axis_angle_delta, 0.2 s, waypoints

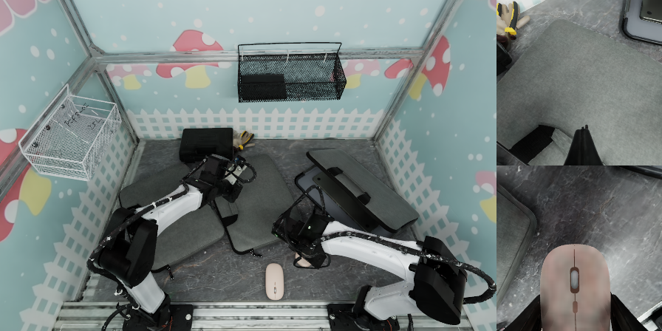R 174 -157 81, 25 -21 -95, -64 -77 0, 58. L 395 75 120, 52 -44 -73, -64 -77 0, 0. Camera -124 36 886, 63 0 -78, 0 -100 0

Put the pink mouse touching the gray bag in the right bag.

right position: 0.0 -0.2 0.7; rotation: -0.92 0.07 0.38 0.9; gripper: 5.2
left position: 0.0 0.1 0.0; rotation: -0.40 0.33 -0.86 0.4
